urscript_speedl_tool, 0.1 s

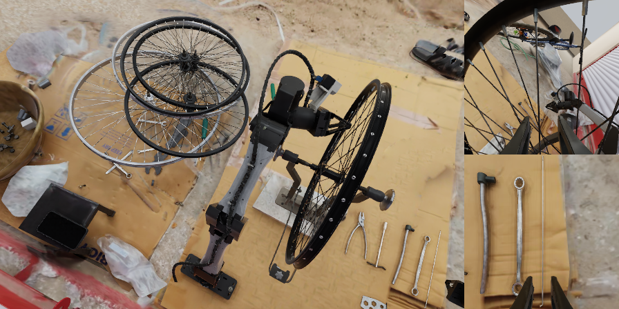R 711 936 -41, 20 89 41, 89 1 -46, 20. L 290 582 350, 99 12 -8, 3 -70 -71, 32. Camera 1040, 0 91 41, 100 0 0

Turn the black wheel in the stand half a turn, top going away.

speedl(in_tool([0.000, 0.000, 0.000, 0.00, 0.00, 0.00]), a=5) # right
rq_move(199) # right
speedl(in_tool([0.020, 0.004, -0.038, 0.05, 0.08, 0.03]), a=5) # left
rq_move(166) # left
